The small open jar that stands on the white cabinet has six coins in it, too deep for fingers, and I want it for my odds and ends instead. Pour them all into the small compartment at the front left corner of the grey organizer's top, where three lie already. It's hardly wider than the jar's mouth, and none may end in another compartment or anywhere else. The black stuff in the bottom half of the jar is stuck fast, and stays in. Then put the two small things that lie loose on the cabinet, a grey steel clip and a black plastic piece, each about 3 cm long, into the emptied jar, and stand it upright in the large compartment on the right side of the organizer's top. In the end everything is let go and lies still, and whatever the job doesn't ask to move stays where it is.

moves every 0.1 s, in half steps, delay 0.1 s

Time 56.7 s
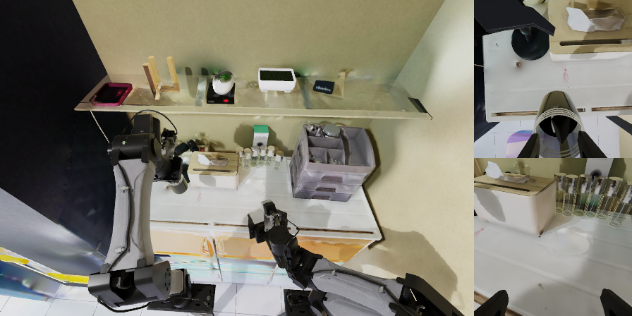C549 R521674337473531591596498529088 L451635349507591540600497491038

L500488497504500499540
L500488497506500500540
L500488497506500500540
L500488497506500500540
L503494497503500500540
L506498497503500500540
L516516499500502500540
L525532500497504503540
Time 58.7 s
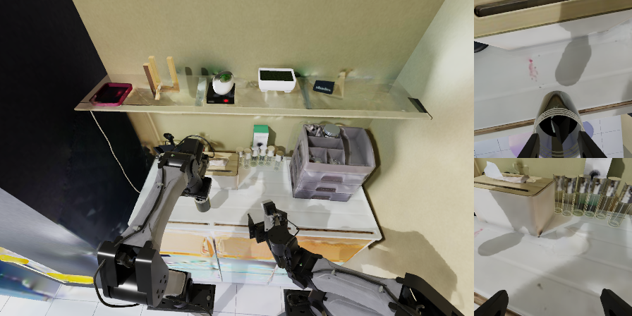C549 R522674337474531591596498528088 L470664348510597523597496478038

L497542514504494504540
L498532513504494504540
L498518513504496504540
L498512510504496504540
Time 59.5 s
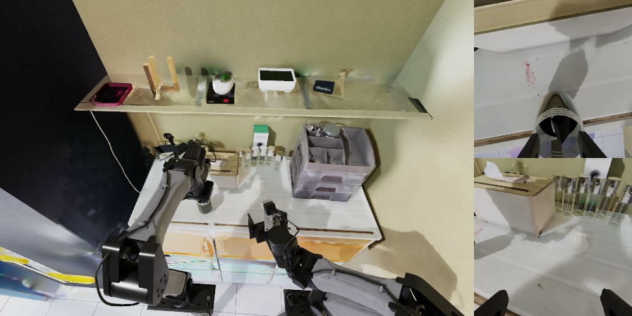C549 R522674337474531591596498528088 L470670350509597524598496478038

L496512501500496506540
L496510501500496506540
L496510501500496506540
L496510501499496504540
L496510501499496504540
L496510501499496504540
L496510501499496504540
L496510501499496504540
L496510501500496503540
L497508500500498503540
L499506501500498503540
L499502501501498501540
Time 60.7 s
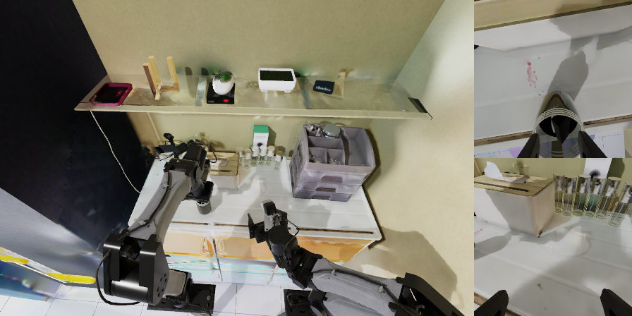C549 R522674337474531591596498528088 L470671350508597524598497480038

L500508503501498501540
L499514501503498503540
L500518500503500503540
L501518501504500501540
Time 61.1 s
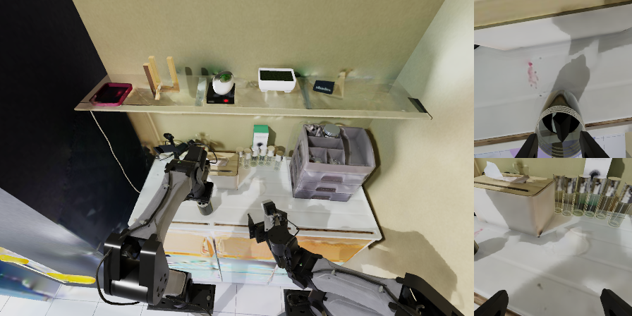C549 R522674337474531591596498528088 L469672350507597524598498480059

L500516503504500501516
L500514503504498501512
L499508501504498501506
L500510500
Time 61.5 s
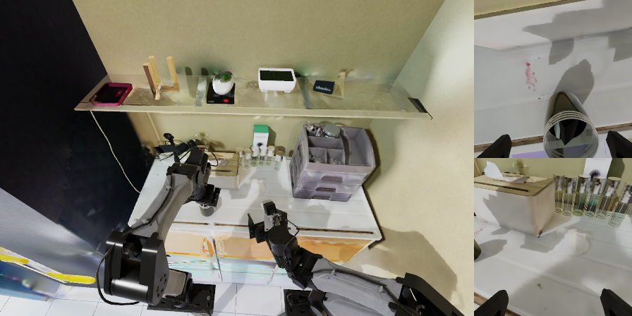C549 R522674337474531591596498528088 L470676350506597525598498480092

L500512500
L499510499
hold
hold
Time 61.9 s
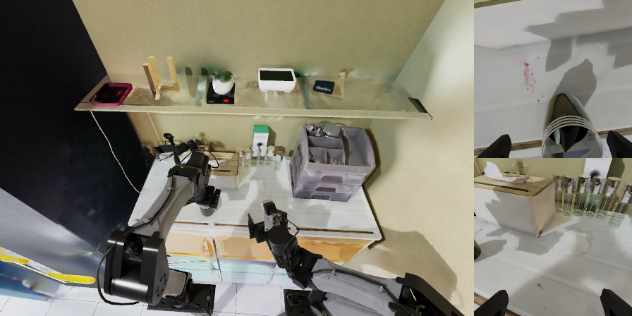C549 R522674337474531591596498528088 L470678350506597525598499481092

hold
hold
L499496499
L499496499
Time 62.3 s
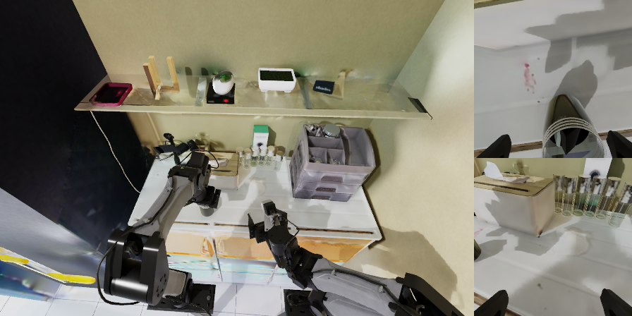C549 R522674337474531591596498528088 L470678350506597525598499481092

L500494500
L500494500
L500494500
L500494500
L501494499
L501494499
L501496499
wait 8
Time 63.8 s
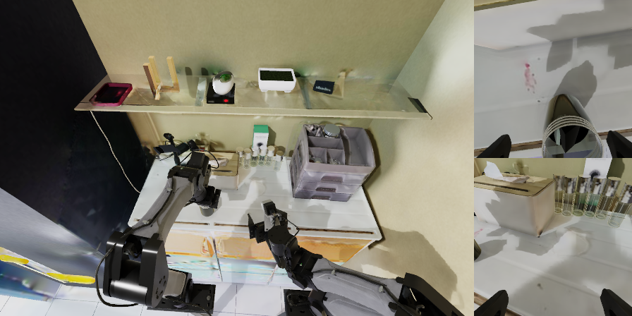C549 R522674337474531591596498528088 L470678350506596526598499481092

hold
L500488500
L500478500
R483500500501494501500 L499448501
R467498498501490501500 L499418501
R425494495504476504500 L485392484507498499500
R386484491508462506500 L470388457511494500500
R353470492513452510500 L449390436513490499500
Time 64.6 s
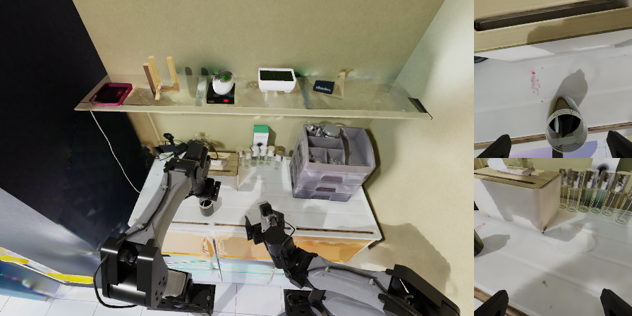C549 R517678336470534589594496533088 L470665352507595532598499481092

R335450493517448517500 L433388434516486499500
R330440497519448520500 L417394461510482499500
R333442497519448520500 L414404480504484499500
R364454512517460517500 L417418503497486494500
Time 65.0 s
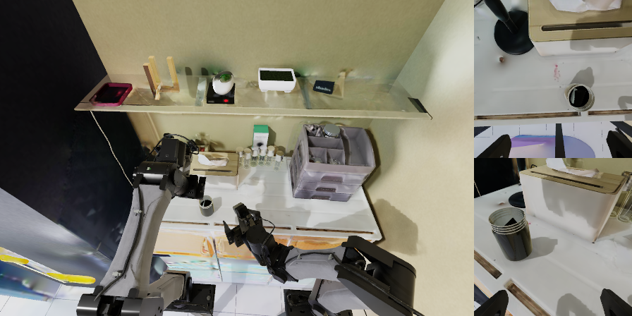C549 R495679336450532581585498553088 L458646345502590544600501493092

R391464522514470514500 L426436513492492491500
R425470523511480511500 L452464513487500490500
R446472519508486509500 L474480508489504491500
R466472511508490506500 L497494500489508491500
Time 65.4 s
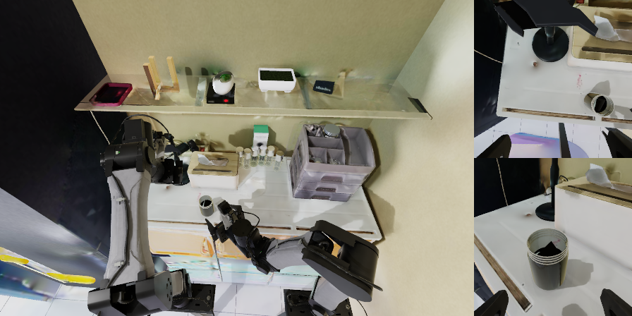C549 R481678338439527575577499563088 L444634348498589546600500505092

R476474510508494506500 L506498497493508493500
R482478507507494504500 L507500499494508494500
R484480507506494503500 L506502500494506494500
R484478507506494503500 L504502501494506494500
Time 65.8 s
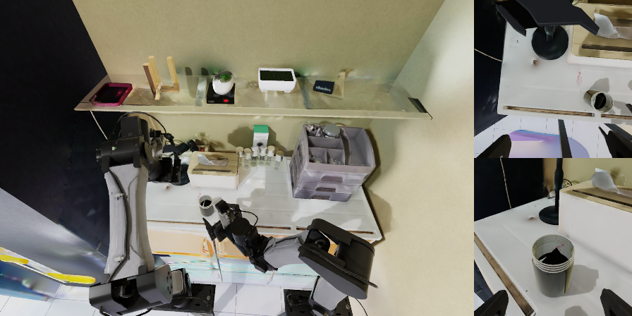C549 R479677338438526574577499564088 L443634347499590544600499504092

R484480507506496503500 L503500503497506494500
R486480508504496504500 L504500504497506494500
R486480508504496504500 L503500506497504494500
R486480508506496503500 L503500506497504494500
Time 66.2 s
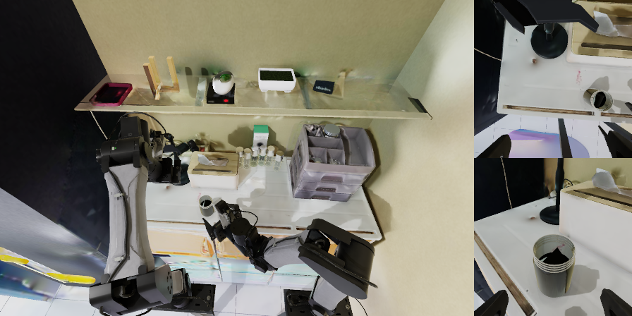C549 R479677338438526574576499565088 L444634347500590543600499503092

R486480508504496504500 L503500506497504494500
R486480508504496504500 L503500506497504494500
R486480508504496504500 L503500506497504494500
R486480508506496503500 L503500506497504494500
R486478508504496504500 L501500504499504496500
R489484505506496503500
R490488504
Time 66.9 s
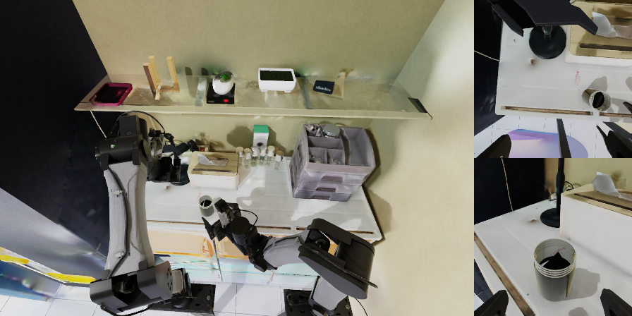C549 R478676339437525574576500565088 L444634347502590543600497502092

R490488504
R491490503
R491490503
R493490504
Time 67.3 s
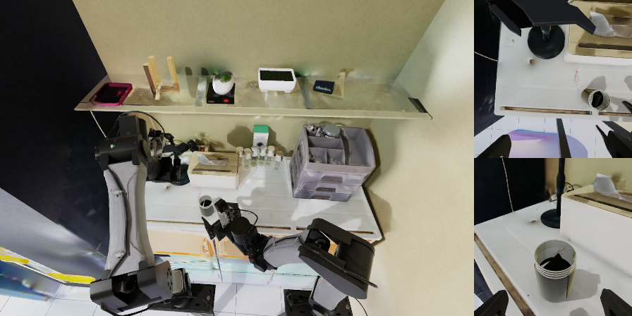C549 R478676339437525574576499565088 L444634347503590543600497501092

R491490503
R491490503
R493490504
R493490504
R493490504
R484494512
R478498521
R467504535
R460506542504496504500
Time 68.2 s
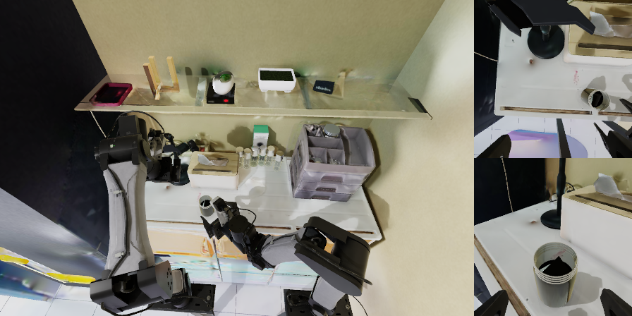C549 R477677341437525574576499565088 L444634347503590543600496501092

R455508546504496504500
R455506546506496503500
R464500535506496503500
R471496525506496503500
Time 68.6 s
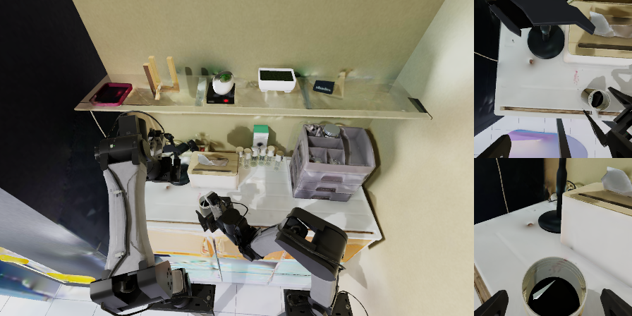C549 R471680348437524574576499565088 L444634347503590543600496501092

R483494511504496504500
R489494505
R493494504503496503460
R493494504503498500460
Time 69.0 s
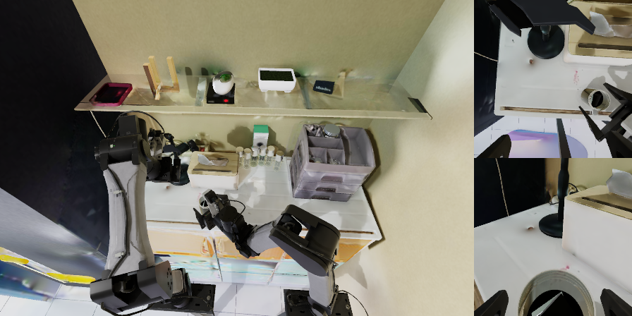C549 R469680350436523573575499566079 L444634347503590543600496501092

R493496504503498500472
R494496503503498500491
R494496503503498500492
R494496503503498500492
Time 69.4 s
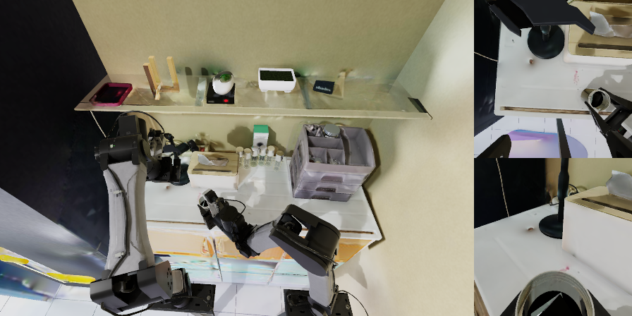C549 R469680350436522573575499566049 L444634347503590543600496501092

R497482500
R501468496
R514444489500500500490
R527420479
R571404481501510501490
R611410482501520501490
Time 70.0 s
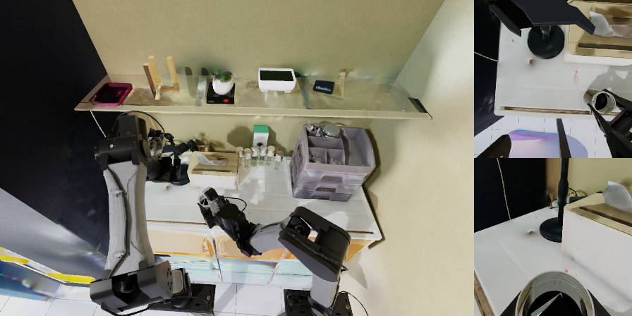C549 R470673349435522573575499566049 L444634347503590543600496501092

R644438488499528496490
R656452494496534493490
R660458495494534494490
R659458494494534494490
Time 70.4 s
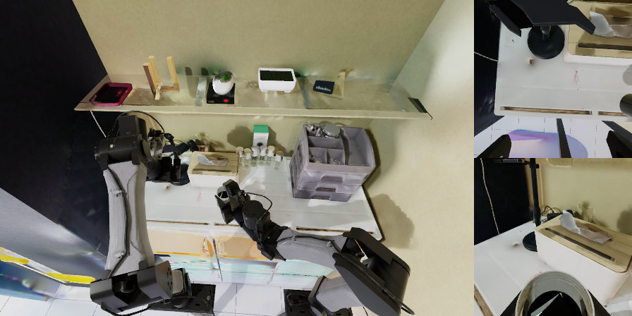C549 R490658348443517581582499558049 L444634347503590543600496501092

R660462492493534493490
R656466491492534491490
R653472488489532491490
R649480487487530490490
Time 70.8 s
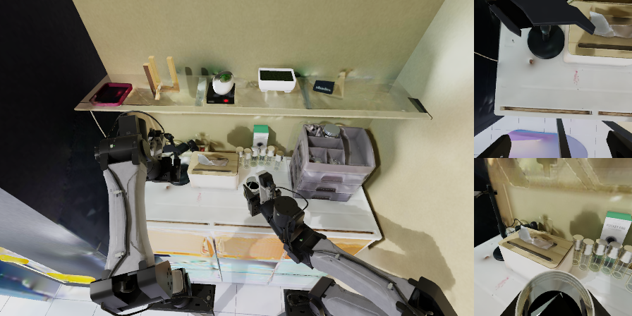C549 R515644349459513590591500541049 L444634347503590543600496501092

R644476485489526491490
R635464484490522493490
R628446482493520496490
R622436479496516499490
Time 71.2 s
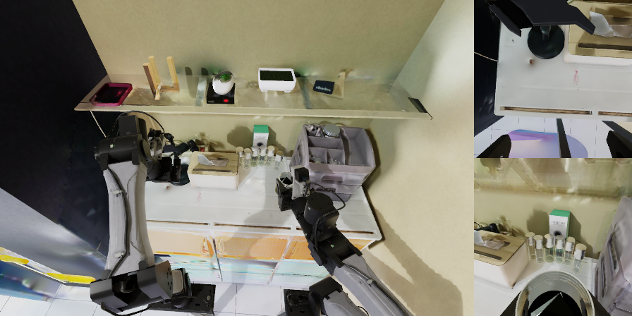C549 R545637349482517597598499518049 L444634347503590543600496501092

R619438479496514499490
R615440478496512499490
R608438482497510500490
R602436485500508500490
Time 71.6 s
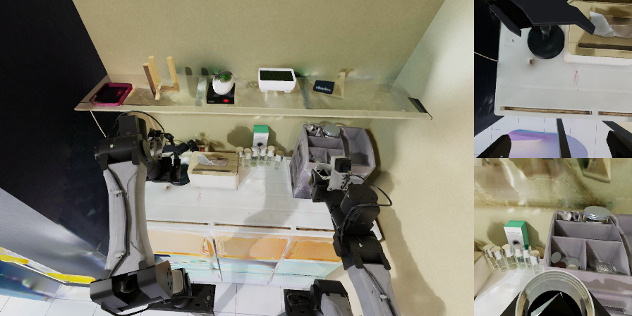C549 R568627349499516599600499501049 L444634347503590543600496501092

R600438497500506500490
R603446509499506501490
R596450521499506501490
R587448530501506501490
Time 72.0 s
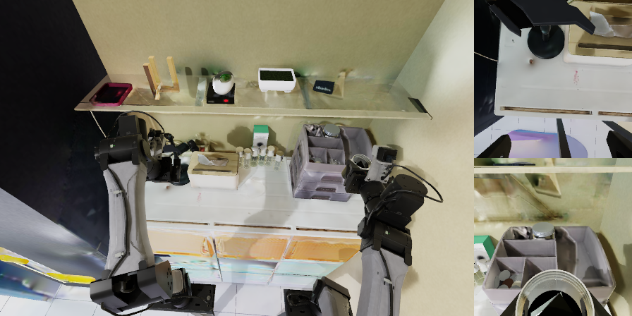C549 R595617350514517597599501485049 L444634347503590543600496501092

R560456550503502500490
R540458567506500497490
R520466587507498496490
R510468599509500494490
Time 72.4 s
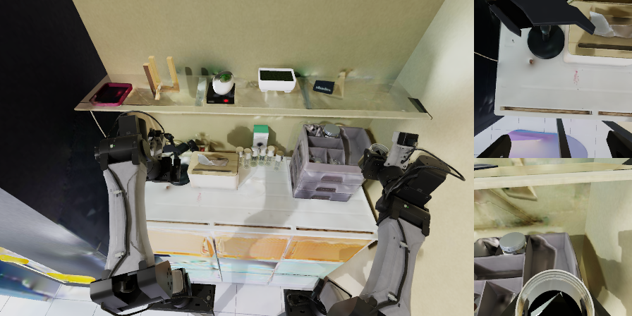C549 R605616359516521597599503483049 L444634347503590543600496501092

R502476579510502493490
R505482554513504493490
R505480523513506493490
R503480511514506495490
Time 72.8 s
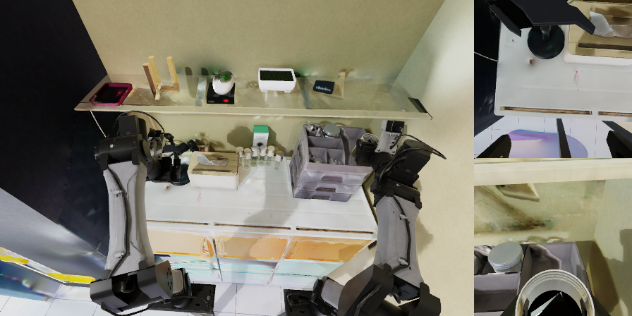C549 R606618372514521597599502485049 L444634347503590543600496501092

R498484507510504496490
R496492504507504499490
R494498503
R494500503
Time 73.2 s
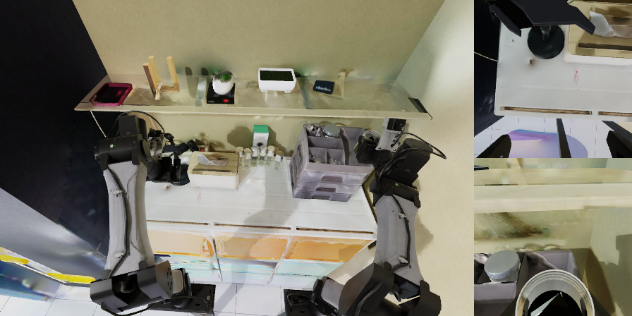C549 R607616373516517597599499484049 L444634347503590543600496501092

R496502501
R496502501
R496502501
R496502501
R496502501
R496502501
R496502501
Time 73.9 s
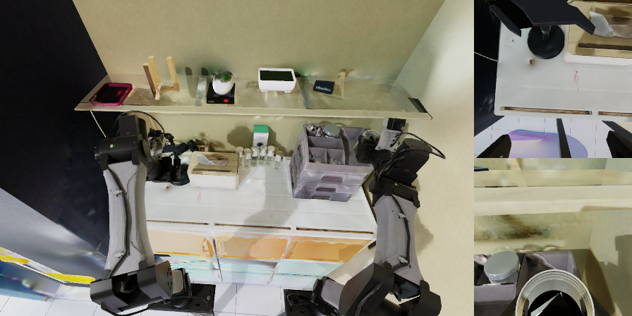C549 R607616373516517597599499484049 L444634347503590543600496501092

R496500499
R499496499
R499494499
R497494497
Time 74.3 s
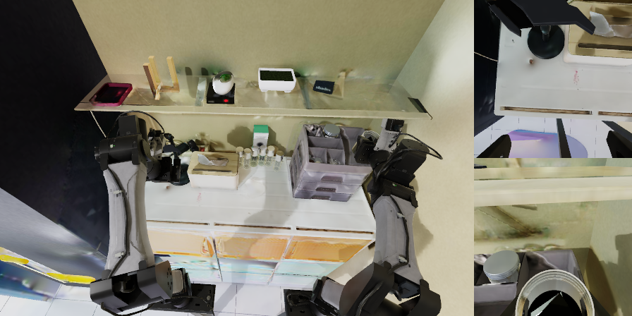C549 R606617373517517597599500483049 L444634347503590543600496501092

R497494497
R497494497
R497494497
R497494497
R497494497
R497494497
R497494497
R497494497
R497494497
R497496497
R497502497
R497508497500498497490
R497510497
R496508496
R496506496503498494490
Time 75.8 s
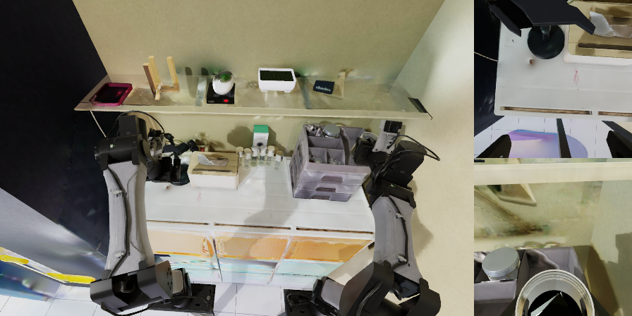C549 R606619373517518597599501483049 L444634347503590543600496501092

R496504496503498494490
R496504496504498493490
R496502496504498493490
R496502496504498493490
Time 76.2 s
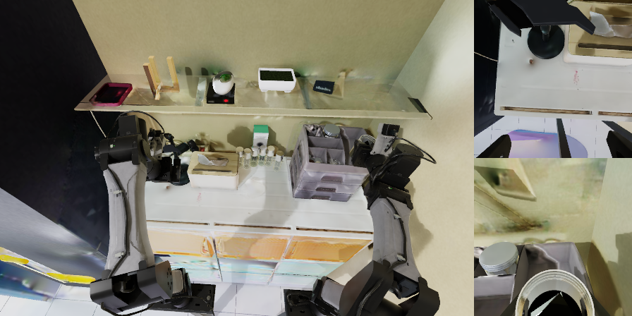C549 R606622373517518597599501483049 L444634347503590543600496501092

R496502496503498494490
R496502496502498493490
R496500496502498493490
R496504496500498494490
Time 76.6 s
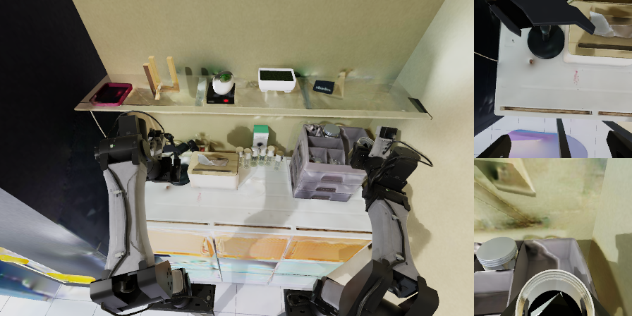C549 R606625373517519597599501483049 L444634347503590543600496501092

R496506496500498494490
R497506497499498493490
R496506499497498494490
R496508499497498494490
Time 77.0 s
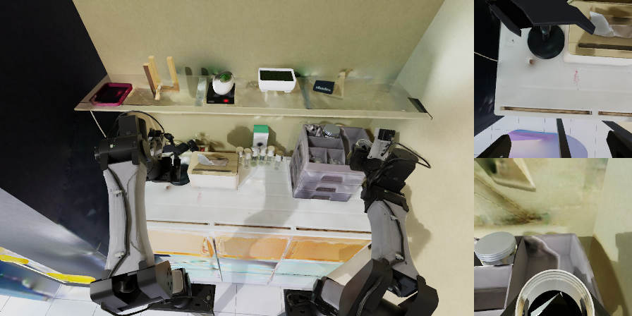C549 R606626373516520597599501483049 L444634347503590543600496501092

R497510500496498496490
R499516499494498497490
R499518499493498496490
R499522499493498496490
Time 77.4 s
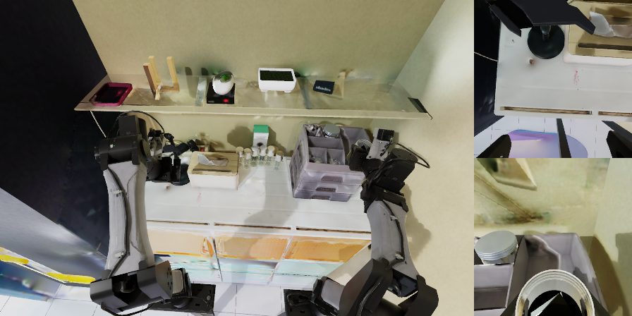C549 R605627373516520597599500483049 L444634347503590543600496501092

R500528500493498496490
R500532500493498498490
R499526501494498497490
R500524503
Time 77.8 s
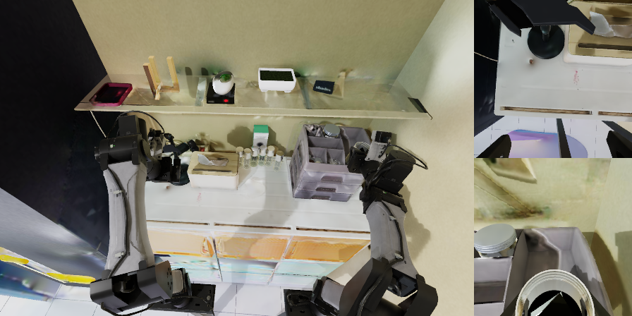C549 R605630373516522596599500484049 L444634347503590543600496501092

R501522501
R501522501
R500522503
R501528501
